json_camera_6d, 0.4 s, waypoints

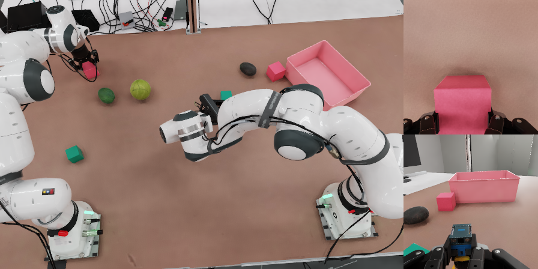R 140 -117 1187, 82 -34 46, 52 77 -37, 29. L -564 -329 1384, 2 45 90, 89 -41 19, 57. Camera 1115, -2 -45 -89
{"right": {"position": [0.140, -0.117, 1.187], "rotation": [0.230, -0.539, -0.810, 0.519, 0.772, -0.367], "gripper": 0.029}, "left": {"position": [-0.564, -0.329, 1.384], "rotation": [-0.452, -0.795, 0.405, 0.892, -0.412, 0.187], "gripper": 0.057}}

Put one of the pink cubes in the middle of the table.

{"right": {"position": [0.114, -0.104, 1.214], "rotation": [0.130, -0.536, -0.834, 0.571, 0.728, -0.379], "gripper": 0.000}, "left": {"position": [-0.566, -0.325, 1.385], "rotation": [-0.452, -0.792, 0.410, 0.892, -0.409, 0.193], "gripper": 0.017}}
